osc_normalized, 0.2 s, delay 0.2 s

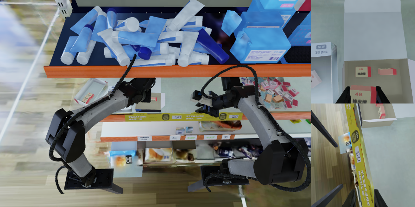R 268 -189 109, 19 60 -78, 98 -20 9, 27. L 359 68 89, 56 -8 -83, -9 -100 4, 35. Camera -111 25 824, 49 -3 -87, -3 -100 1

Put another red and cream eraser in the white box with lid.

[0.000, 0.000, 0.000, 0.000, 0.000, 0.000, 0.41, -0.008, 0.005, -0.085, 0.032, 0.077, 0.011, 0.75]
